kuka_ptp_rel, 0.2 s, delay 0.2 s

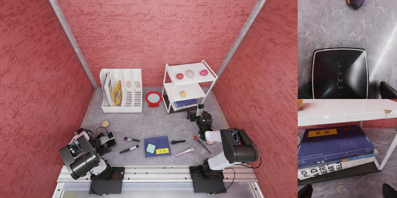R joints 1 90 23 49 0 1, 400 -300 110, 95 1 -31, 1 -100 -1, 91. L joints 40 82 32 -47 30 103, 176 344 16, 23 -45 -86, -88 -48 1, 91. Camera -110 58 884, 63 -1 -78, -1 -100 0

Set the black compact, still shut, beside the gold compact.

L: PTP_REL {A1 -0.09, A2 -0.04, A3 -0.07, A4 0.07, A5 0.01, A6 -0.10}
L: GRIP(91.0)
